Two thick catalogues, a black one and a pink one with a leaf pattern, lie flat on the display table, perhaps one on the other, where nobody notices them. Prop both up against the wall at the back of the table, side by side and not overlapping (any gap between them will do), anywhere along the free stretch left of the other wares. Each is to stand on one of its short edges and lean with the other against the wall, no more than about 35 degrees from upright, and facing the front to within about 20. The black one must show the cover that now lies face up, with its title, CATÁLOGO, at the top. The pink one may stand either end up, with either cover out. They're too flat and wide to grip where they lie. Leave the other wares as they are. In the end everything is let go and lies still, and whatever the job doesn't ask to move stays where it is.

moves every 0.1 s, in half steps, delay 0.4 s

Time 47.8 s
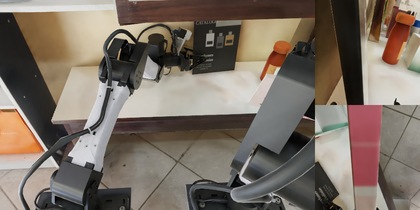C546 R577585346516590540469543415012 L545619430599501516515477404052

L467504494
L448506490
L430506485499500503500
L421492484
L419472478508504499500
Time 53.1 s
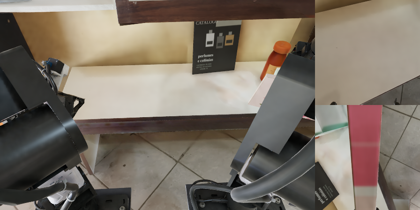C546 R577585346516590540469543415012 L439611366532555577593498463052

hold
hold
hold
hold
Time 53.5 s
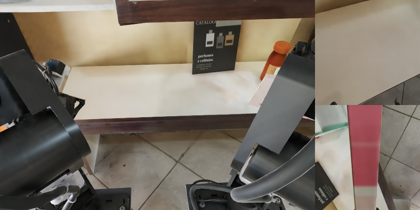C546 R577585346516590540469543415012 L440611365532555577592500462052

hold
R470504504505496503490
R440506509508490504490
R431510508510490505490
R423516508511488507490
R418522508511488507490
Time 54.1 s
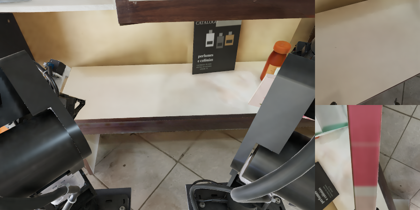C546 R577585346516590540468543415012 L440611365532555577592500462052

R414524507511486509490
R416528508514484504490
R422534513517482501490
R438534510515486499490
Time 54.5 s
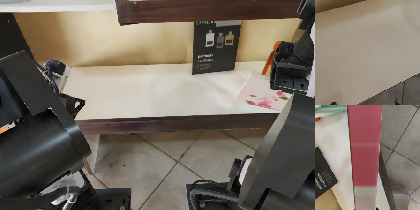C546 R564586348510587547476548416012 L440611365532555577592500462052

R446536514517484494490
R447538524522480489490
R443538533527476485490
R449538536527476481490
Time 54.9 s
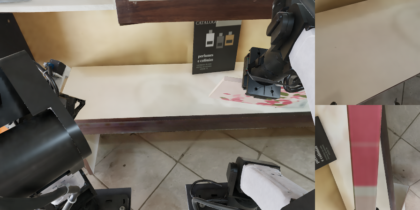C546 R550589351502582558486558419012 L440611365532555577592500462052

R451536537529478480490
R454532538529478478490
R449530536529476478490
R445528533530472476490
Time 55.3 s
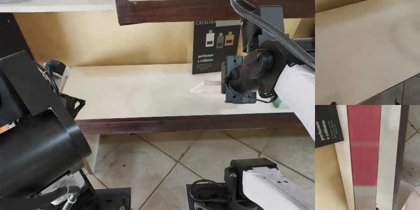C546 R539593358496570571501571430012 L440611365532555577592500462052

R437532525530468476490
R433534520527466474490
R428532511526464477490
R426530505526462477490
